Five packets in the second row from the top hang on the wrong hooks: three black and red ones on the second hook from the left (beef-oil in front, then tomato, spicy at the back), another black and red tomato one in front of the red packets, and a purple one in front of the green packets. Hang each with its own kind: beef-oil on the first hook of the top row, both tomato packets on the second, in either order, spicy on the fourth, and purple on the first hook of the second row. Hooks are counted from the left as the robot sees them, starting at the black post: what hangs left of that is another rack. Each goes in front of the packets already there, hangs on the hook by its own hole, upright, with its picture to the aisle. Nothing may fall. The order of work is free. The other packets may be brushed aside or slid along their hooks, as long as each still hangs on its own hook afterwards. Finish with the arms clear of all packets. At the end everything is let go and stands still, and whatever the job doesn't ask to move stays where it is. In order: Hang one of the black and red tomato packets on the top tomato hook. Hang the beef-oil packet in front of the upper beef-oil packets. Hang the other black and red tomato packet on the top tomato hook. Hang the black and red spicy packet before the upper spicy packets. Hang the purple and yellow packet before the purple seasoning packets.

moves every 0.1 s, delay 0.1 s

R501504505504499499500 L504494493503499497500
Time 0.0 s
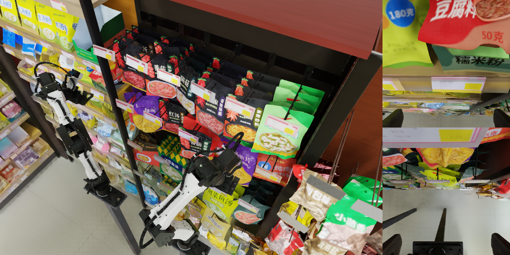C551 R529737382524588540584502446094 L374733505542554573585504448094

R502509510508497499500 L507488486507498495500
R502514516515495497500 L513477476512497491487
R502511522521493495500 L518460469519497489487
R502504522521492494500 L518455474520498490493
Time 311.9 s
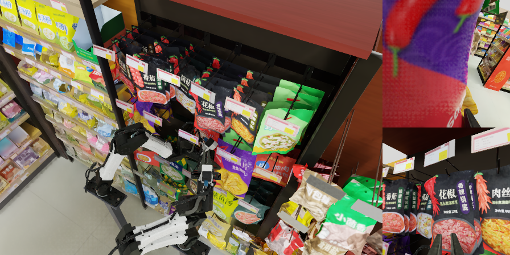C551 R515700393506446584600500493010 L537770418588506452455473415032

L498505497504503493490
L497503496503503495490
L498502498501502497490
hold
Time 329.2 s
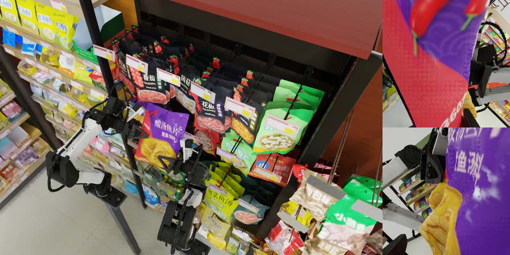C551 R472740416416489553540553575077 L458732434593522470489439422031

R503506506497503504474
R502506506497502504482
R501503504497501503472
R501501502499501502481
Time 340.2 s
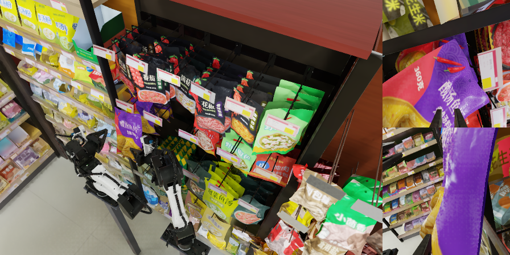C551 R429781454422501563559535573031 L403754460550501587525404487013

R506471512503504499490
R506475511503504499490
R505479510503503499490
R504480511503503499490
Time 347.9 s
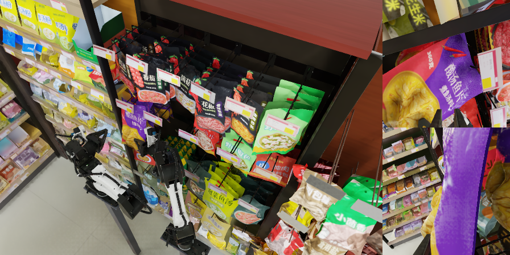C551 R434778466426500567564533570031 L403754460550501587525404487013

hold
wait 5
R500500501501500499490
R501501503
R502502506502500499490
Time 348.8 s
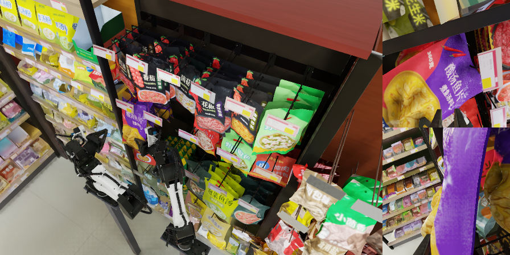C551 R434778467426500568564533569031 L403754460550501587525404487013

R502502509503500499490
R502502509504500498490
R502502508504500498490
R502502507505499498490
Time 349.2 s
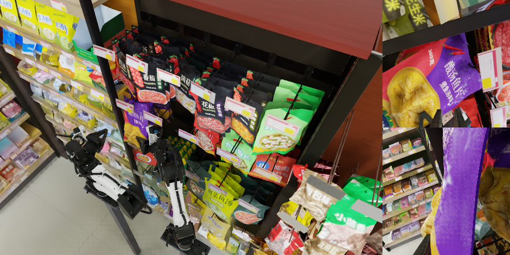C551 R436779470428499569565531569031 L403754460550501587525404487013

R502503507505498498490
R503503507506496498490
R503503507506495498490
R503503506507494498490
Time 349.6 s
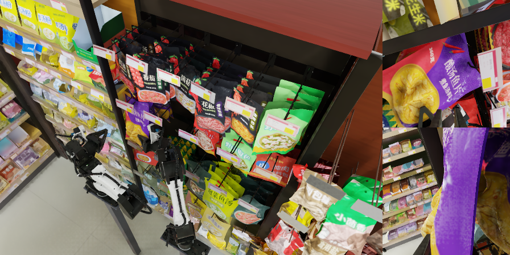C551 R438780474426497568564528571031 L403754460550501587525404487013

R503503505507493497490
R502503504507493497490
R502503504507493497490
R501503504507493498490
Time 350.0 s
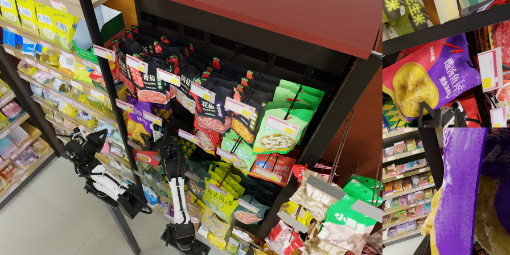C551 R440780477423494564561523576030 L403754460550501587525404487013

R501503505507493498490
R501503505506493498490
R501503505506493498490
R500503503505494498490
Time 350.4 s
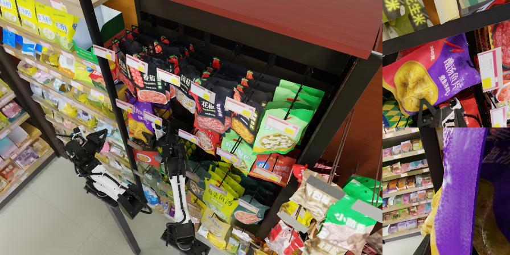C551 R442781480419492559557519580030 L403754460550501587525404487013

R499502501505495498490
R498502498503497498490
R497502497502498499490
R495503495502498499490
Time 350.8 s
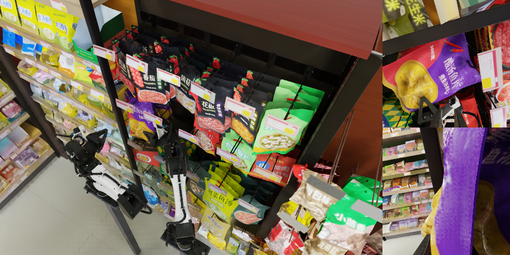C551 R443781481418491556554517582030 L403754460550501587525404487013

R495504494502498499490
R495504494
R495504494
R495504495502499499514
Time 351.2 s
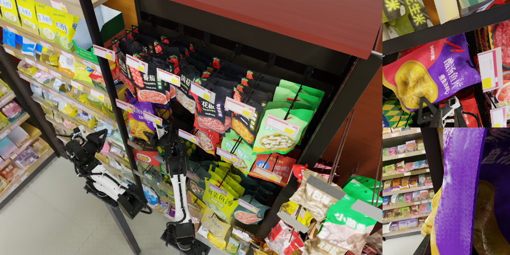C551 R443782481418491556554516582030 L403754460550501587525404487013

R495504495502499499513
R501504491502500498525
R506512488499501497514
R517518482497504496508
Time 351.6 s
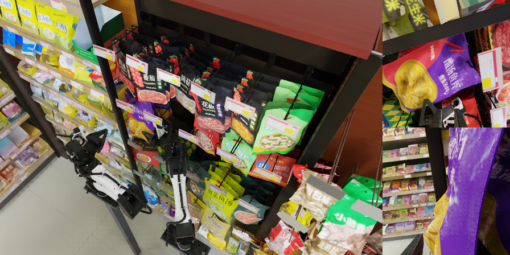C551 R443778481418486555555510583055 L403754460550501587525404487013

R527521477496506496500
R530516473496509494500
R528504470498510493500
R516496463499514491500
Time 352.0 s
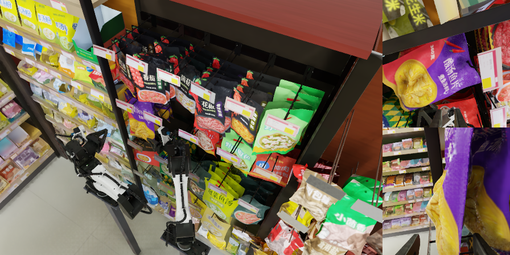C551 R452785473421492561560511579056 L403754460550501587525404487013

R507495459499519490500
R504500470498517492500
R499504469497517492500
R501507469496518492500
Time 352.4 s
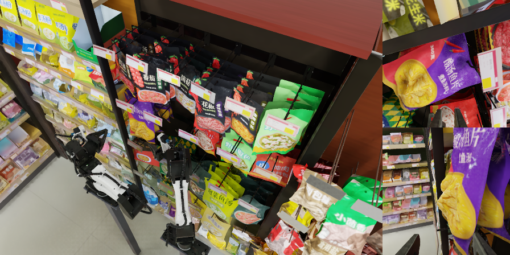C551 R453781463430494571571504570056 L403754460550501587525404487013

R502510471494517493500
R501503475496512494500
R503501479496509496500
R503503477495507496500
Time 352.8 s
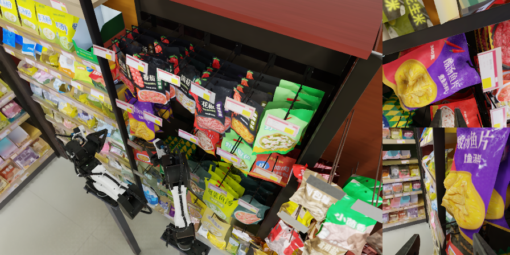C551 R452779455438497578578501562056 L403754460550501587525404487013

R500505477495505497500
R499508481494504497500
R500512483493504497500
R501511484493503497500
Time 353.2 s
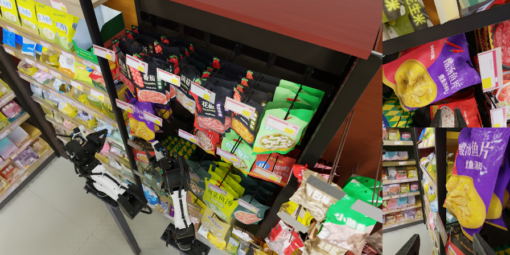C551 R451777451440497580580501561056 L403754460550501587525404487013

R501511483493503497500
R500512483493502497500
R499514482493502496500
R499515483492502496500
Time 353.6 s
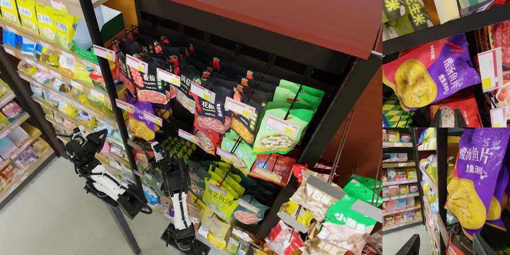C551 R451775448440496580580500560056 L403754460550501587525404487013

R500516486492502496500
R501517489492502497500
R502521490491502496500
R502522490491502496500
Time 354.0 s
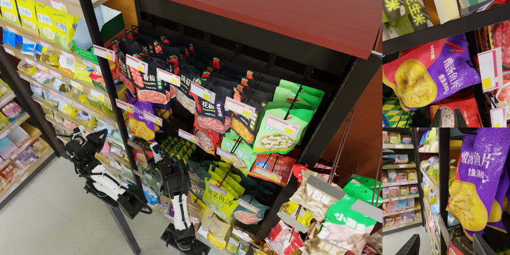C551 R451773447440494580580500560056 L403754460550501587525404487013

R502522490491502496500
R501522490491502496500
R501519493492501497500
R501513496494501498500
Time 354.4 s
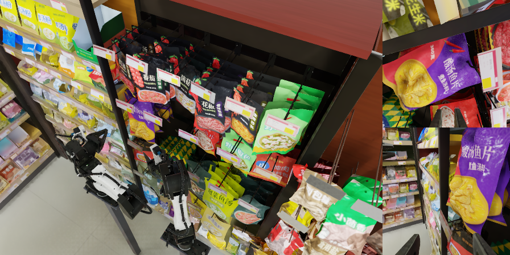C551 R451776445441499581581501559056 L403754460550501587525404487013

R501509499496501498500
R500506499497500499500
R499503500
R499501500
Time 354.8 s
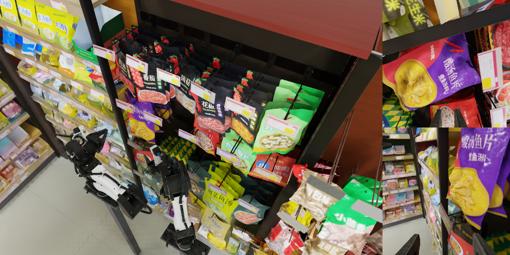C551 R451779445442503581581502558056 L403754460550501587525404487013

hold
hold
R499498499
hold
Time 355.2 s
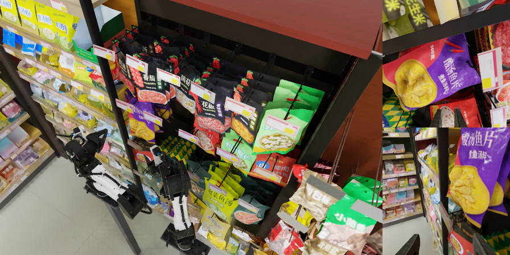C551 R451779445442504581581502558056 L403754460550501587525404487013

R499498500
R499498500
R499498500
hold
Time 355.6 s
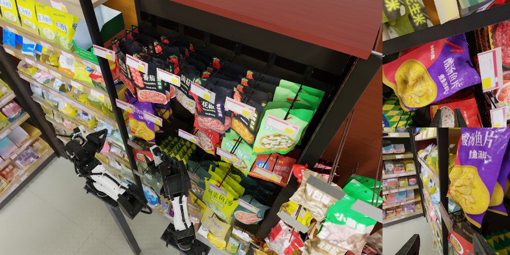C551 R451779445442504581581502558056 L403754460550501587525404487013

hold
hold
hold
hold
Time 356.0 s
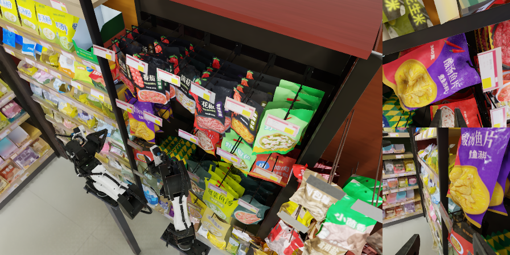C551 R451779445442504581581502558056 L403754460550501587525404487013

hold
hold
hold
hold
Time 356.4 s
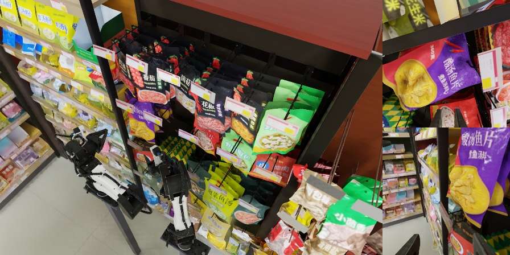C551 R451779445442504581581502558056 L403754460550501587525404487013

done
